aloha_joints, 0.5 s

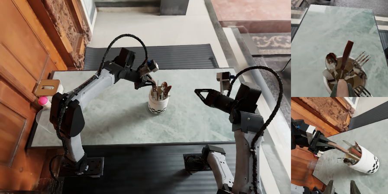R joints -15 43 53 -44 -53 21, 232 -235 310, 69 64 -33, 26 -65 -71, 23. L joints -33 108 96 -37 43 34, 341 -52 233, 2 -83 -55, -100 -7 7, 12. Camera -132 10 892, 51 -3 -86, -4 -100 1
[-0.585, 1.893, 1.673, -0.641, 0.752, 0.593, 0.13, -0.265, 0.752, 0.928, -0.767, -0.923, 0.358, 0.25]

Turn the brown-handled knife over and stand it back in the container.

[-0.608, 1.883, 1.557, -0.527, 0.707, 0.645, 0.00, -0.265, 0.752, 0.928, -0.767, -0.923, 0.358, 0.25]
